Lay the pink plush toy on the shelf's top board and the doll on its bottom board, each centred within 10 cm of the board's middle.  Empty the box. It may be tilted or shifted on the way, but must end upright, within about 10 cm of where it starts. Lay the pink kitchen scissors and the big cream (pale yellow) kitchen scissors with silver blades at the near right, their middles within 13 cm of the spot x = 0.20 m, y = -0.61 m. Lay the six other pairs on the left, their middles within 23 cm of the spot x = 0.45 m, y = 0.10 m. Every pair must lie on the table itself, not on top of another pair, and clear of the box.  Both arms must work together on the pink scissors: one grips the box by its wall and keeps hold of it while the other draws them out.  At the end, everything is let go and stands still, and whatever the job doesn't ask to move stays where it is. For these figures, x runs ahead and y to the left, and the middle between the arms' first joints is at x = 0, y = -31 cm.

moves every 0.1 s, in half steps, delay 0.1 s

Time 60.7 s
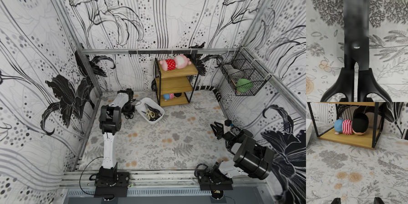C550 R604693360449514585586503551036 L452716390496600499599504510016

L491518517511508498490
L491514517511506498490
L489514516509504499490
L488518512506502499490
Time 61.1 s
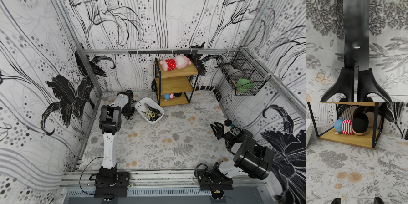C550 R604693360449514585586503551036 L452719391497600501600503506016

L490518511506502499490
L491522508
L491526505
L491522505
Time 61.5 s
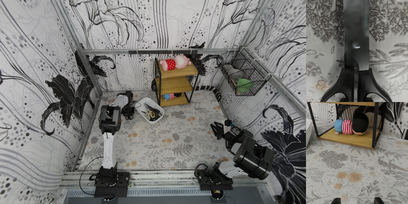C550 R604693360449514585586503551036 L451721391497600503600503505016

L491518505
L492516502
L492514502
L494514501
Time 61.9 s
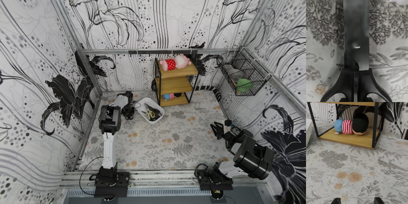C550 R604693360449514585586503551036 L451722392497600504600503504016

L494510501
L497508502
L498504501
hold
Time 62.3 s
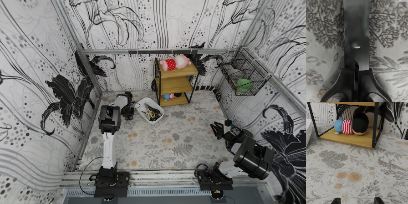C550 R604693360449514585586503551036 L450723392497600504600503505016

hold
hold
L502500499498502501514
L500500500498502501512
L500500500498500501510
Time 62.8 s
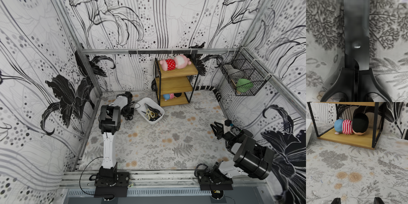C550 R604693360449514585586502551036 L450723392497600504600503504022

L500498500
L501496502
L502496503
L502472503
L503450501
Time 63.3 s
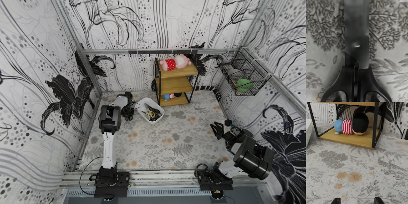C550 R604693360449514585586502551036 L450724392497600504600503504027

L515420498500496496500
L527398491496492493500
L559392486495486487500
L587394478492478482500
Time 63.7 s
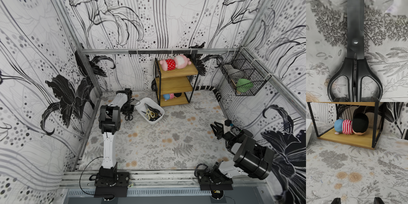C550 R604693360449514585586502551036 L451714394498600504600502506027

L605424470488476479518
L612450466484476481518
L597478468483478482511
L589500473482476485500
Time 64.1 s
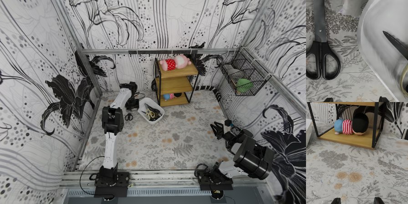C550 R604693360449514585586502551036 L466701395507600505599492514044

L583508479482476485500
L579506484486476488500
L565502487489482490500
L555502486492484491500
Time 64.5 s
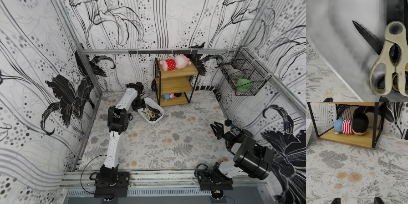C550 R604693360449514585586502551036 L478702394513599500596487523044

L545504490493486492500
L542508492493486492500
L538510494494490494500
L535508493494492494500
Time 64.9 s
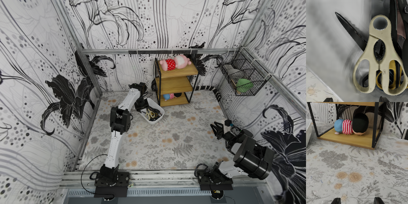C550 R604693360449514585586502551036 L484703393516599498594485529044

L532506495497492495500
L530502496497492495500
L530504496497494495500
L531504498497494495500
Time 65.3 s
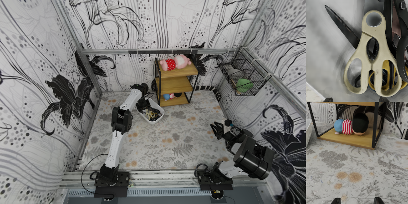C550 R604693360449514585586502551036 L487704393518598497593484533044

L526504496498496497500
L518502494
L513500495
L511500496
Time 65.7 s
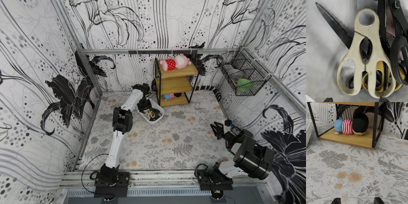C550 R604693360449514585586502551036 L489705393519598497592483534044

L511500496
L511500496
L510500494
L507500496
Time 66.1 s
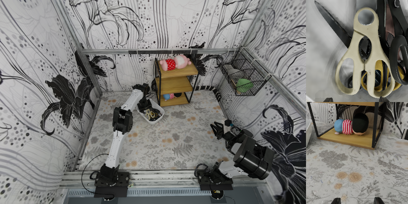C550 R604693360449514585586502551036 L489705393520598497592483535044

L502500496
hold
hold
hold
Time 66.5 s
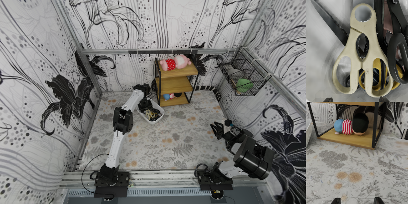C550 R604693360449514585586502551036 L491705392520598496592483535044

L498496501
L498496501
L498496501
L498496501
L498496501
L500496500
L500496500
L500496500
L500496500
L501494502
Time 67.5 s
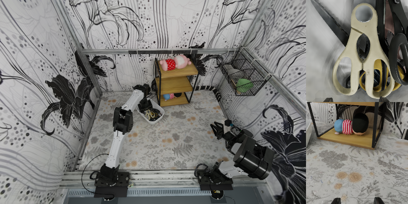C550 R604693360449514585586502551036 L491705392520598496592483535044

L501494502
L501494502
L499494503
L510512497501500495500
L518528492503502489500
L517530490503502489500
L522524501507500491500
L523518512509500492500
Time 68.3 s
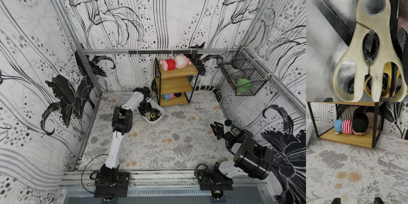C550 R604693360449514585586502551036 L491711389522597494592481535044

L520520507507500496500
L518518503
L513514502
L510514501
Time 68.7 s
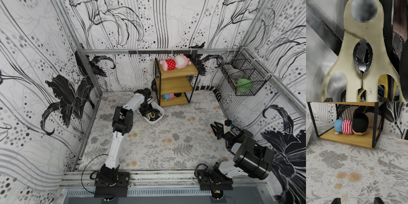C550 R604693360449514585586502551036 L493714390524597497591479534044

L509516499
L508518498
L507520496
L506516494
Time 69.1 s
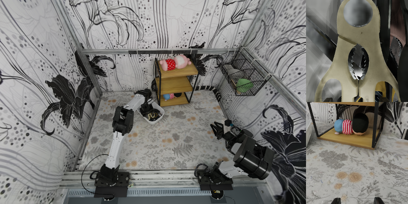C550 R604693360449514585586502551036 L494716391525597498591477534044

L503512493
L500510493
L500510493
L500510493
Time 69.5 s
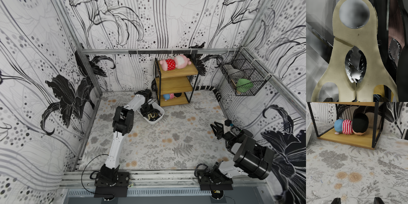C550 R604693360449514585586502551036 L495716391525597499591477534044

L500510493
L500508493
L499508494
L498506492
L499506494
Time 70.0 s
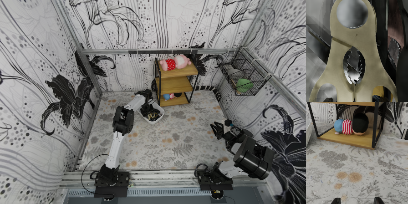C550 R604693360449514585586502551036 L495717391525597499591477534044

L497506495
L496506493
L496504493
L499504494
L499504494
L499504494
L499504494
L499504494
L499504494
L499504494
L499504494
L499504494
L499504494
L497504495
L497504495
L499504494498500501460
L499504494498500501460
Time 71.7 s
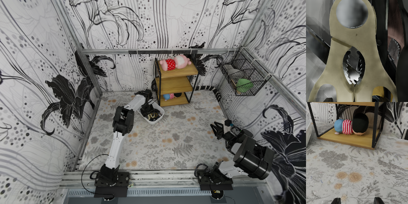C550 R604693360449514585586502551036 L495717391525597498591477534038

L499500503500500500469
L500498504502502499469
L500498504502502499469
L500498504
L500498504
L500498504
L500498504
L500498504
L500500504
L500498504
L500498504
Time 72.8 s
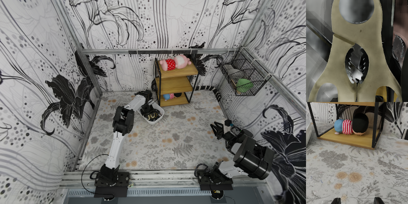C550 R604693360449514585586502551036 L495717390525597497591477534032

L500498504
L499498505
L499500505
L501500506
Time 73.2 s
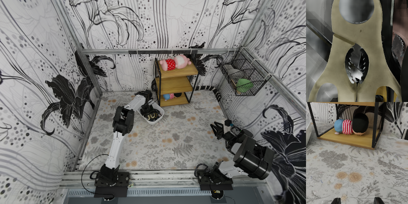C550 R604693360449514585586502551036 L495717390525597497591478534032

L501500506
L501500506
L501500506
L501500506
L501500506
L501500506
L501500506
L503500505
L503500505
L503500505
L500500504
L500500504
L502500503
L499494503502500508490
L498490501503500517490
L494480501506500529490
L491470501507502540490
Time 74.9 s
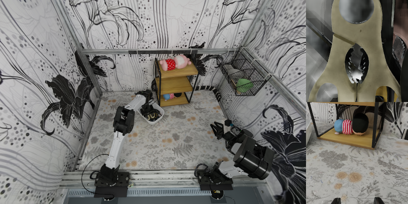C550 R604693360449514585586502551036 L495717390521598497592481534032

L490440499513502534490
L487412498519500528490
L499406470511510519490
L516396449505522513490
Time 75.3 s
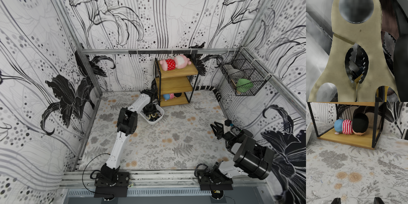C550 R604693360449514585586502551036 L496714390506600500595494531032

L536398435504534507490
L548408425502544503490
L542426433503540501490
L537442434501540502490
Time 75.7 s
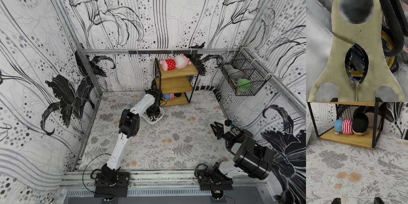C550 R604693360449514585586502551036 L503707381502600497599499517032

L535454430502540503490
L529458439501536502490
L536456439505538501490
L548454439509542499490
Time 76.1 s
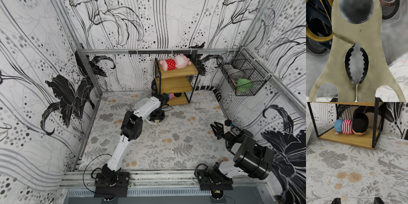C550 R604693360449514585586502551036 L508706372499600494600501501032

L547454449511540496490
L562456447512546493490
L570460449513548490490
L567464456512544488490
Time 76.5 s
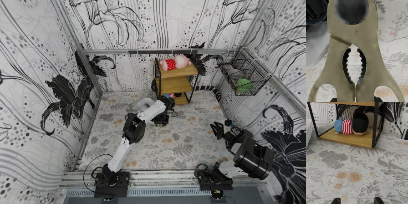C550 R604693360449514585586502551036 L514706362492600494598506483032

L572470453511546487490
L579476449511550487490
L576478448508548486490
L588486441507554484490
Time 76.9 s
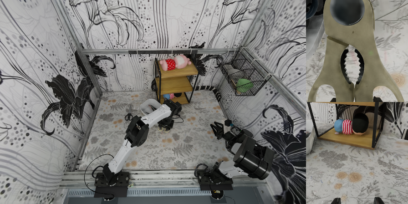C550 R604693360449514585586502551036 L521706355490599497595509469032

L599494436506560483490
L605500438503562482490
L620508431501568478490
L628518429498572478490
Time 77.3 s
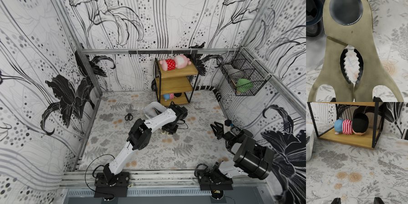C550 R604693360449514585586502551036 L527706348486599500588512455032

L610522442499562479490
L605528442498560480490
L598532442498558485490
L577524450496550489490
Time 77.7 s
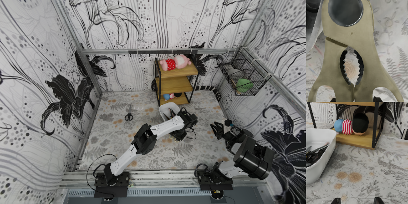C550 R604693360449514585586502551036 L540708340492600504574509434032

L574522440495552491490
L558518445497546495490
L549508461501538495490
L534512475501530495490
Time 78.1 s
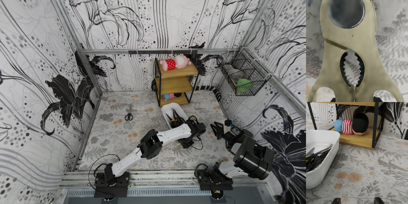C550 R604693360449514585586502551036 L551714330496600503556505417032

L524516486501522495490
L517520490502516496490
L514526492502514496490
L512526493502512499490
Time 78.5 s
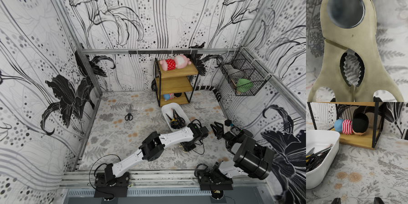C550 R604693360449514585586502551036 L554717327497600504548505412032

L512522493501510497490
L514516492502510496490
L512512493502510496490
L510512494502510496490
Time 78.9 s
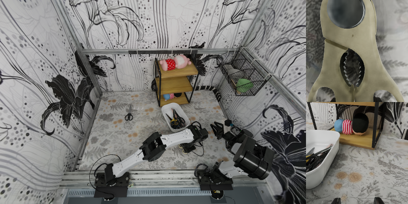C550 R604693360449514585586502551036 L555721327497600504545505411032

L510508494502508496490
L507506496502506499490
L505502497
L505498497
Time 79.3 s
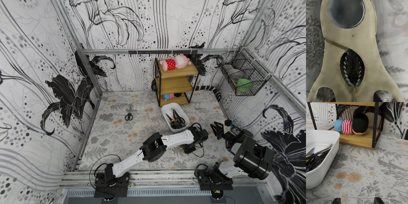C550 R604693360449514585586502551036 L556723326497600504543505410032

L506496499
L506496499
L507496500502504496490
L506496499
L503496498
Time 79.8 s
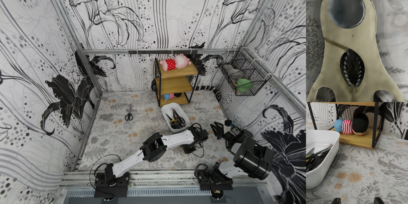C550 R604693360449514585586502551036 L556723326497600504543505410032

L504496500502502499514
L503498498501502497512
L503496498501502497511
hold
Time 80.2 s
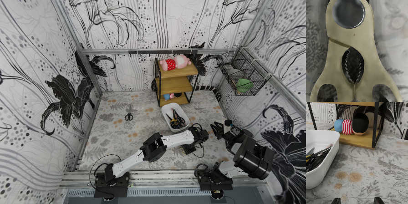C550 R604693360449514585586502551036 L556723326498600505542506409042

hold
hold
L498470497
L498444497
L489416509498486497500
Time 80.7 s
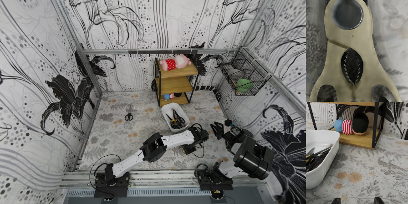C550 R604693360449514585586502551036 L556723326498600505541506409042

L479396524499474494500
L456414535496458493500
L440424545495446491500
L437430558494438490500
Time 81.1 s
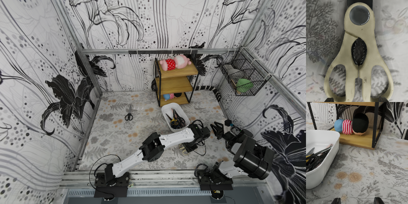C550 R604693360449514585586502551036 L555714327500600505549505413042

L447438564496436486500
L460444566496436486500
L460450561495438487500
L464446568495438487500
